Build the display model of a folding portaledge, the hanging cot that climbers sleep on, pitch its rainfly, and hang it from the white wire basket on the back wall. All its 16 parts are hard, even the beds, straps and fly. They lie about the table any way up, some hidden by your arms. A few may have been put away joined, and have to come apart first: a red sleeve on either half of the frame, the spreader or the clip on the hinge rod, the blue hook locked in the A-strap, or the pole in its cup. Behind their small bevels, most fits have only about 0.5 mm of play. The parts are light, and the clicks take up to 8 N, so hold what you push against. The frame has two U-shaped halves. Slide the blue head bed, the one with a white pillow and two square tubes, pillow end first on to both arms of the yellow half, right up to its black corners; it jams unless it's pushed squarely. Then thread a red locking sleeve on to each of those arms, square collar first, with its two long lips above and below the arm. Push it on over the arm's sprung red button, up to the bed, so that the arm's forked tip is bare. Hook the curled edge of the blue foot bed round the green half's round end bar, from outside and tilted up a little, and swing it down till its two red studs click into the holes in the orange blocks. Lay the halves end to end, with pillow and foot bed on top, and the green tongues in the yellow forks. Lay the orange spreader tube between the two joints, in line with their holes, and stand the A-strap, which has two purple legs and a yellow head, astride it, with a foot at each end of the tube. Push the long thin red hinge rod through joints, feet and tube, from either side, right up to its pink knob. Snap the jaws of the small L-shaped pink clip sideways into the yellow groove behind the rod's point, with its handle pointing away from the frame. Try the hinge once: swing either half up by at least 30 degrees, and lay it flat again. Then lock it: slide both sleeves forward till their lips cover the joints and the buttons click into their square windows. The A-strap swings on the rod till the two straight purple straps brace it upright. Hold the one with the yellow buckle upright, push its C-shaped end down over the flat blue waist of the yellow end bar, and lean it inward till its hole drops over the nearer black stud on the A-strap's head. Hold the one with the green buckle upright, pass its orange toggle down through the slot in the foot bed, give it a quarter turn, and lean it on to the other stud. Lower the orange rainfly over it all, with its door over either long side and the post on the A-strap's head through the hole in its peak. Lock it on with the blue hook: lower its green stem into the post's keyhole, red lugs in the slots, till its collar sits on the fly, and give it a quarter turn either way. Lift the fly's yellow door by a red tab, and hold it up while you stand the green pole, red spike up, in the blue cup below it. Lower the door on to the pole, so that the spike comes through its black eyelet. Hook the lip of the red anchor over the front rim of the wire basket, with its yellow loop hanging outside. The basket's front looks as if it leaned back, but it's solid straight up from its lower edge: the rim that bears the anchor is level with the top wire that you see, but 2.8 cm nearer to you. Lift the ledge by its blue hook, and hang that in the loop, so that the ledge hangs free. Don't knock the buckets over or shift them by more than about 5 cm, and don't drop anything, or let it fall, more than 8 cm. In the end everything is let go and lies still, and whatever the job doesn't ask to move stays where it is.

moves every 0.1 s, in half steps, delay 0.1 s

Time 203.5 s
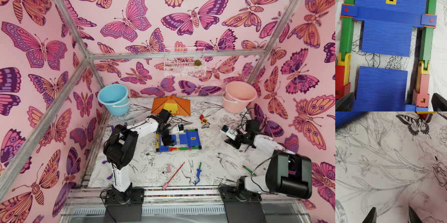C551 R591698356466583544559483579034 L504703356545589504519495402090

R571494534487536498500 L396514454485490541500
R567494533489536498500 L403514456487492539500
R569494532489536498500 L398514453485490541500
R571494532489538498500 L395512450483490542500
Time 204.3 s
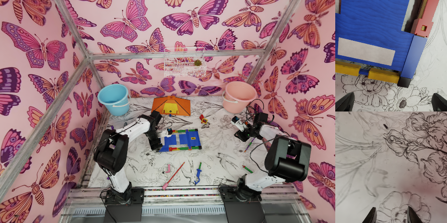C551 R611699366483589542582489557034 L480703348516599499533494406090

R572496528487536498500 L397506447483490542500
R574496527487538498500 L395504446483490542500
R570496528487536498500 L399504447483490540500
R572496526487538498500 L395500448481490542500
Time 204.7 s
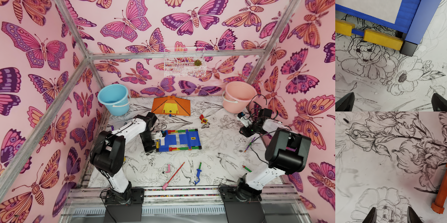C551 R622700371491592539590491543034 L467703344501600495540495408090

R572498526487538498500 L393498448481490544500
R569498524487536498500 L399498447481490542500
R573498523487538496500 L396496443481490542500
R571498520485538497500 L400496443481490540500
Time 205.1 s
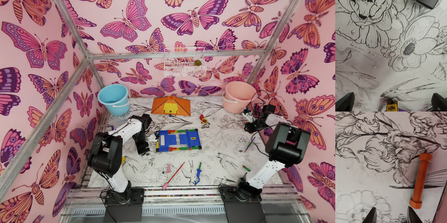C551 R632700376498594535596491528034 L454703340486598489546497411090

R567498521487536498500 L405494446481490540500
R549498512490528500500 L427494454483494531500
R526500499494518499500 L438494458485496529500
R511498496496512501500 L442494460484498525500
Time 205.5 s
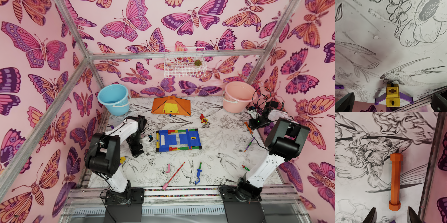C551 R641700379504595530599491514034 L444703336474595484552500414090

R506496497498506500500 L444494457484496525500
R506496501 L448494460484496523500
R506496501 L454494461485498521500
R507494503 L459494463485500519500
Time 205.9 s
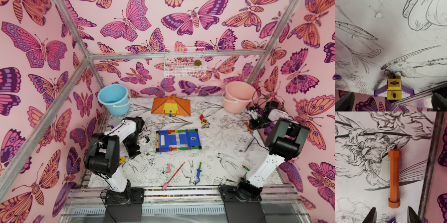C551 R641700378505596528599492512034 L438703335468593481554502416090

R507496505 L461494462485500519500
R505498503 L463494464485500517500
L463494464487498517500
L467494465486500515500
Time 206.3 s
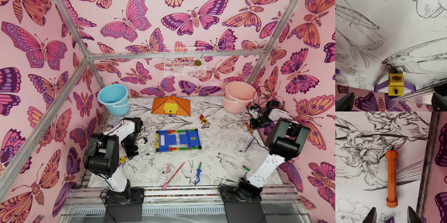C551 R642699379505596528599491511034 L435703334465591480555503417090

L474494466486500515500
L479494471488502512500
L481494471488502510500
L483494471488502510500
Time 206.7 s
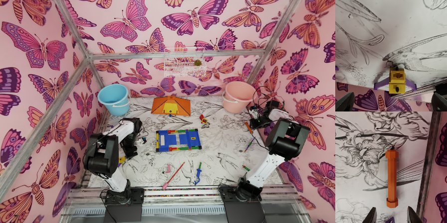C551 R642700379505596528599491511034 L434703333463591479556504417090

L483496471488502510500
L485496474487502508500
L491496483493500505500
L494496491
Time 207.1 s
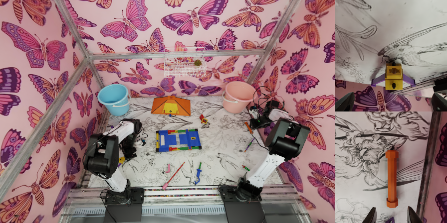C551 R642700379505596528599491511034 L432702330460588476555502416090

L497500496
hold
hold
hold
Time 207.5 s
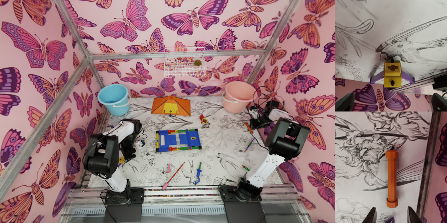C551 R642700379505596528599491511034 L431702329459587474555502417090

R499520508 L493518495500500500460
R500534514 L486532492500500498460
R499544518 L484540493502500498479
R499542518 L487538504506502497500
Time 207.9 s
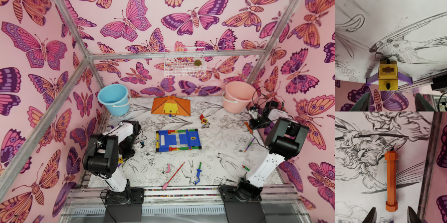C551 R642703380505596528599492511034 L430704326459587472557500418051

R499534516 L490534512508504499500
R498528513 L493530516506506499500
R496524511 L493526516506506499500
R493524507 L494526513504506497500
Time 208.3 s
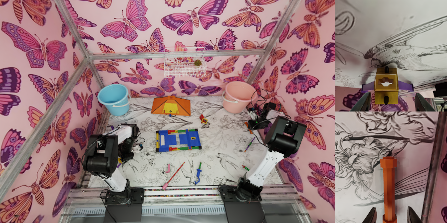C551 R644707382505596528599491510034 L428708325459587472557501418051

R493524507 L494526509
R493526507 L493526507
R491524506 L496524509
R491518504 L498520511
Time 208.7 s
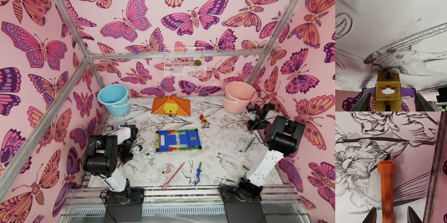C551 R644710382506596528599491510034 L426711325460588473557501418051

R490512502 L500516510
R490508502 L500512510
R488508502 L499512508
R490508500 L499512508
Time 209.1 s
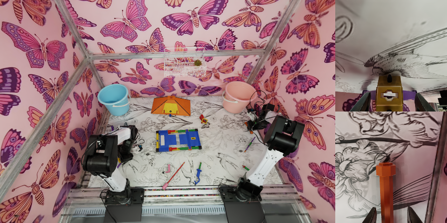C551 R644711383506596529599491510034 L426712325460588474557502418051

R492506501 L499510508
R498504498 L501508506
L501506504
L501502504
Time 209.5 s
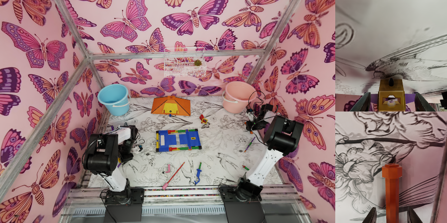C551 R643712383505596528599491511034 L426713326460588474556501417051

hold
hold
hold
hold
R500500500500500498467 L500500500500500500463
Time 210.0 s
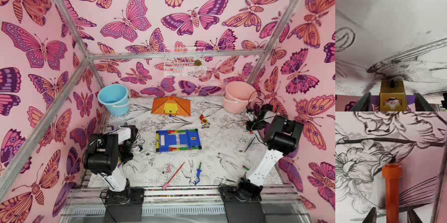C551 R643712383506596528599491511034 L426713326460588474555501417051

R500500500500500498467 L500500500500500500463
R500498500500500500486 L500500500500500500480
R500498500500500500487 L500500500500500500486
R500498500500500500487 L500500500500500500486
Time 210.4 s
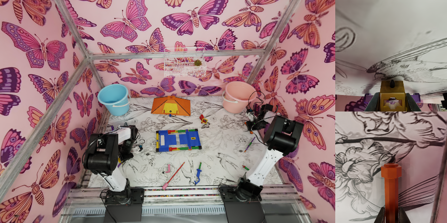C551 R643712383506596528599491510014 L426713326460588474555501417028

R498498500500500500487 L500500500500500500486
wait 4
R500474500 L502476500
R500450502 L502454500
R477436498 L502432500
R457424500 L502416500
R432432496506500499490 L508424499503502495490
R417446490506502499490 L511436496501502492490
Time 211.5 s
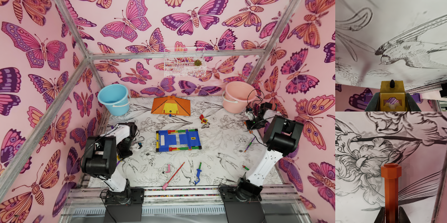C551 R639708382505596526599492511014 L426705328460588476555502417028

R413468481 L515446495500504488490
R443480488 L515460495500502488490
R448480491504506501490 L525468502503504481490
R444476496508508501490 L532474508504506475490
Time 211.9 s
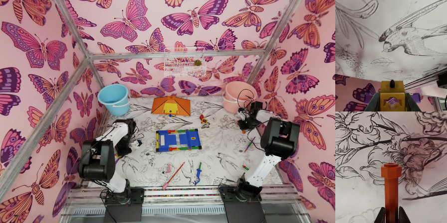C551 R625705380503597525599493513014 L427699328462590477554501416028

R429474490508506501490 L540474517509508470490
R443470500510504500490 L533478514508508474490
R446470504510506500490 L535478516509508472490
R443474502510508500490 L538478518509508470490
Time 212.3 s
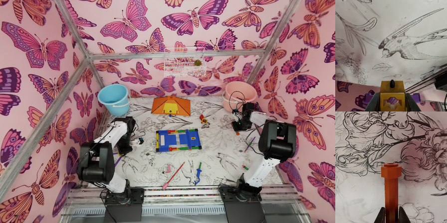C551 R613705377502597524599495513014 L431697330471594480551498414028

R430476494508508501490 L543474523512508465490
R445476500508506499490 L536476518511506472490
R445474502510506500490 L538476520511506470490
R443476500510508500490 L541476523510508468490
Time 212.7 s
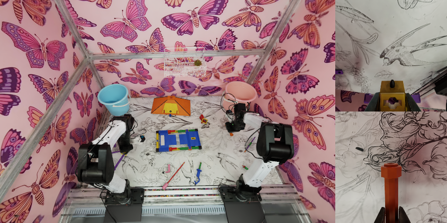C551 R602705375502597524599495512014 L435695332481597484547494412028

R430478494508508501490 L546474528514508465490
R445476500508506501490 L536476522511506472490
R445476500510508500490 L538476522513508471490
R444476496508510501490 L541474527514508467490
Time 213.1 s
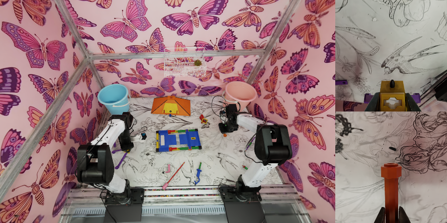C551 R591705374501597524599496512014 L439694335492599487544491410028

R432478492508510501490 L546472532516510465490
R443476498508506501490 L540474529515506471490
R444478496506508501490 L542474531515508469490
R444480494506510501490 L544474533516508467490
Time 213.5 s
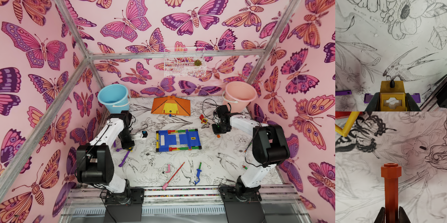C551 R579704372501597525599496511014 L443692337503599489539489409028

R432478492506508501490 L547470538518508462490
R444478496506506501490 L540474531517506469490
R445478498507508503490 L542474533516508467490
R443478500507510503490 L547474534516508465490
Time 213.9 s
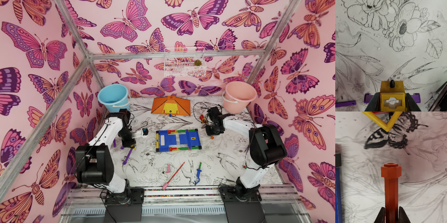C551 R568704369501597525599497511014 L447690340515599493535488407028

R429476499507510503490 L552472540518510462490
R442476504507506503490 L543474535515508469490
R442482504504508501490 L545476535514508467490
R441488500502510500490 L545472537516508465490
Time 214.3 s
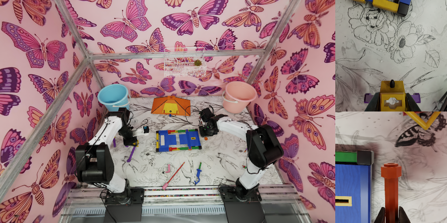C551 R557702367499596526599498510014 L451688342526597496530488406028

R429490499502510500490 L550470540517510460490
R443490498502506500490 L543472535516508467490
R443488500502508502490 L545470537516508467490
R441488500502508500490 L547468536518508464490
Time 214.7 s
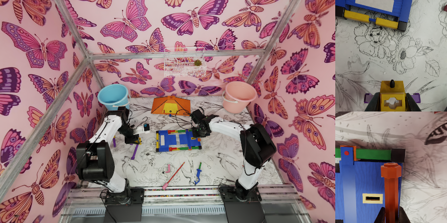C551 R546702365498597526600499510014 L455687345537593498526487404028

R427488501502508500490 L552466541519510460490
R441490500504506499490 L543468535516508467490
R445490498502508500490 L543466537518508464490
R443490498502510500490 L545464537518508462490
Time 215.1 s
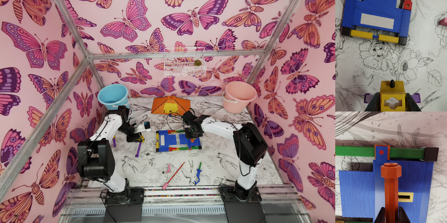C551 R535702364497597526600500509014 L459686348547588499521488403028

R427488501504508501490 L550462540519510458490
R443490500504506501490 L543464535516508465490
R447492497502506500490 L545462535518508464490
R453492500502508500490 L544462533518508464490
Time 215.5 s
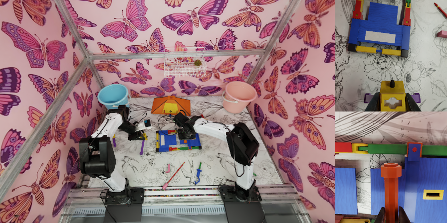C551 R524702362496596526600502508014 L463684351557582500516489402028

R450494505504508499490 L544462533518508464490
R453496500504506499490 L542462531516508467490
R462494501 L539462527515506469490
R481494505 L533464525514506475490
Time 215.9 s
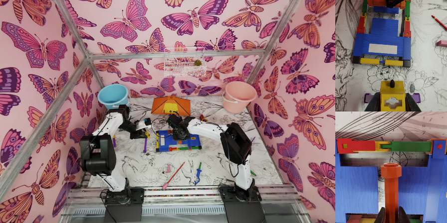C551 R515702361496596526600503506014 L466683353565576501513491401028

R494500509 L533464525513506473490
R502508510 L535464524513506473490
R502512510 L537464524515506471490
R502516510 L537464524515506471490
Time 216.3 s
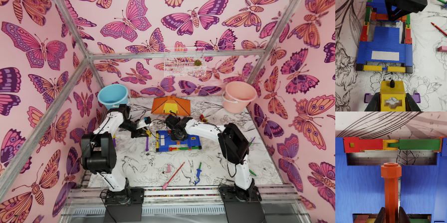C551 R514703361496597526600503504014 L468682355570572502511492401028

R503518508 L535464524515506471490
R501522508 L535464524513506471490
R503520508 L532464523513506473490
R501516508 L528464521512506477490
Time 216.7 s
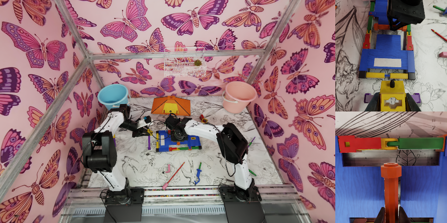C551 R514705360497597526600502504014 L470681356574567502509493401028

R501510508 L525466516511504480490
R501504508 L523468514511504482490
R501504508 L520470511509504484490
R503504508 L520472511509504484490
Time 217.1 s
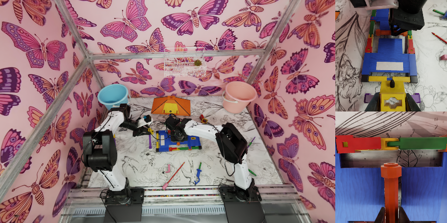C551 R513706361497597526600502504014 L471680357576565503508495400028

R503504506 L520472511509502484490
R503502504 L518474509508502486490
L513480506504502491490
L509486504503502493490
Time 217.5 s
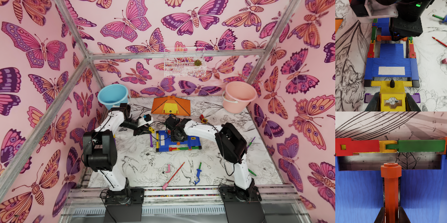C551 R514707361498596527600501504014 L473678358579561504507497400028

L504492501
hold
L500504498
L498504498
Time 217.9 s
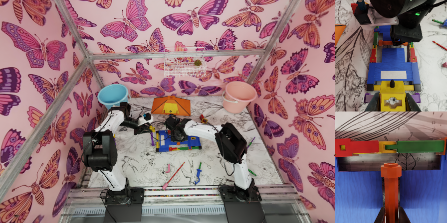C551 R514707361498596527600501504014 L474676359581559504506499400028

L498504498
L498504498
L498504498
L498504498
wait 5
R498504500
R498508500
R498512500
R500514500
R500512500
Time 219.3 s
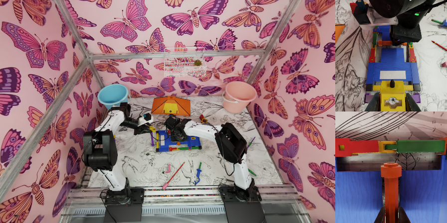C551 R514707361498596527600501504014 L474677359581559504506498400028

R498508500
R496504503
R496504503
R498504502
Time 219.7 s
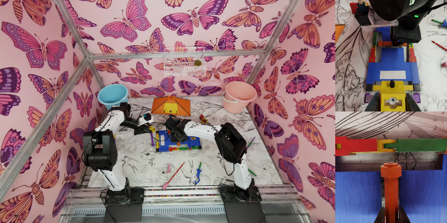C551 R514708361498596527600501504014 L474677359581559504506498400028

R498504502
hold
hold
hold
hold
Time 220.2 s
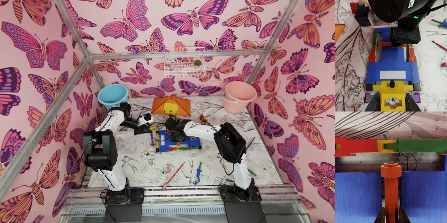C551 R514709361498596527600501504014 L473677359581559504506498400028

hold
R500498500500502500514
R500498500500500500507
R500498500500500500505
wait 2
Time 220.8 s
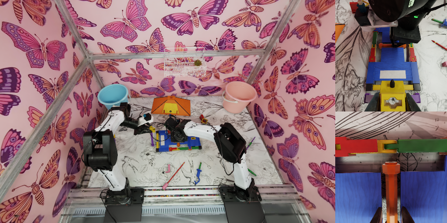C551 R514709361498596527600501504021 L473677359580559504506498400028

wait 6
R500476502
R500454502
R507448507505488507500
R518450507510476510500
R525462504513464516500
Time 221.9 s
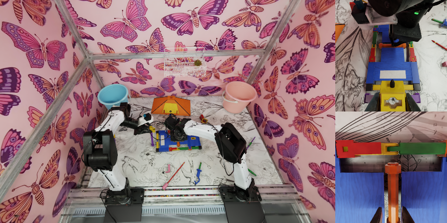C551 R514706361498596527600501506021 L473677359580559504506498400028

R522466510518458521500
R511472518521454525500
R504474520523452526500
R496474521523448528500
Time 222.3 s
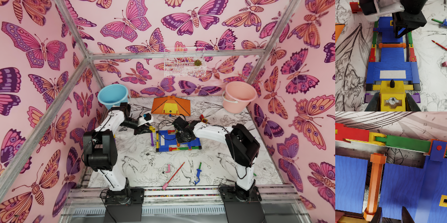C551 R521706360489595529597504524021 L473677359580559504506498400028

R495472519524446530500
R494468521526446532500
R493466519526446532500
R493466518528446532500
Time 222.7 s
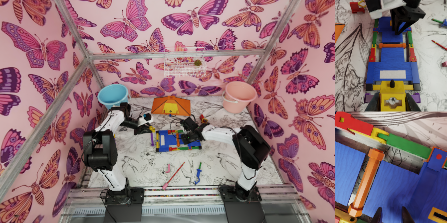C551 R526707361474592530589511544021 L473677359580559504506498400028

R493466518528444532500
R492466514528448530500 L531498501
R490464514525450528500 L561498501
R488462510525456526500 L578498502
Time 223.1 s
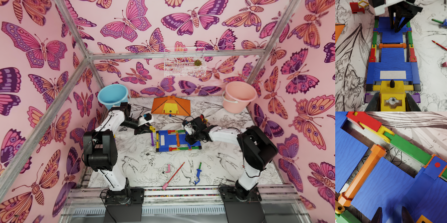C551 R529708362459587529576515563021 L475677359580559503505498400028

R489462508523456526500 L586496503
R495466505523458526500 L581488512504492499490
R497468505521460525500 L576484515506490499490
R497468505521460525500 L580482518506490499490
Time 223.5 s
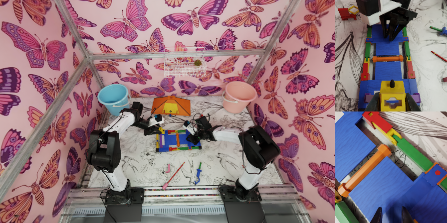C551 R531708363448581526563517576021 L489679357580560499502496400028

R496468503523458524500 L582482518506490499490
R498474498520460523500 L580482518506490499490
R499480496518458523500 L583484520506490499490
R499484494516460522500 L580488524506490497490
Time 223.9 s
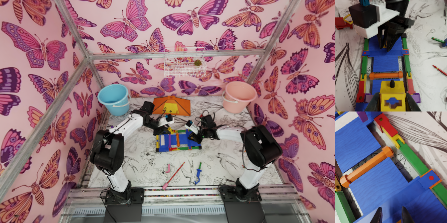C551 R533706364439576523549515586021 L503678357579561498502495400028

R499488494514462520500 L574488529506490497490
R497488492511468518500 L556488531508490497490
R497486494513466518500 L536498530508490497490
R499484496514466520500 L519508529509492496490
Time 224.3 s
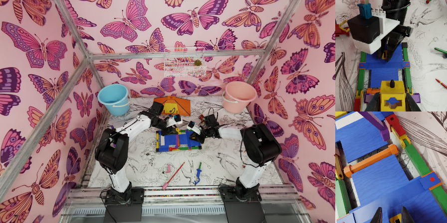C551 R534706364432571517536513592021 L513679357579561499503494400028

R502484498512466520500 L515516526508494497490
R499482496509472519500 L511518518506496497490
R501482494509468519500 L508512513506496497490
R503482491510466521500 L506504509506496497490
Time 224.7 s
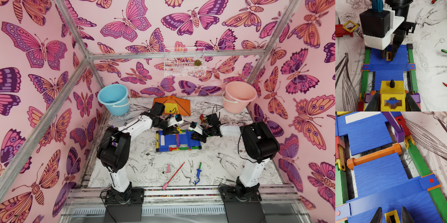C551 R536707365427567512524509597021 L514682359579561501505495400028

R505486493510466521500 L506498509506498497490
R508486488510464521500 L506498509506498499490
R505486485510462521500 L506496509
R505484485510462523500 L508496509
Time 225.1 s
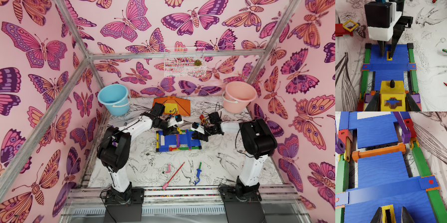C551 R538707366423564504510505599021 L514682359579561502505496400028

R501484486505472519500 L505496507
R498484480501482516500 L505498505
R495482481499488514500
R494482487497492515500
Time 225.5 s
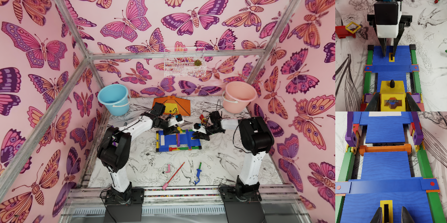C551 R540707365421561498498501600021 L515682360580560503506498400028

R494482491496496513500
R495482493496498513500
R495486495496498511500
R497490496497498507500
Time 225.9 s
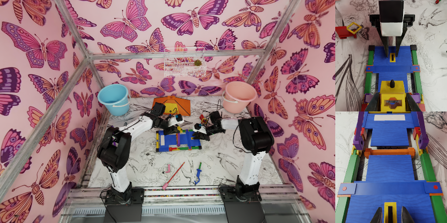C551 R539706364419558496495501600021 L515682360580560504506498400028

R498494498
hold
hold
hold
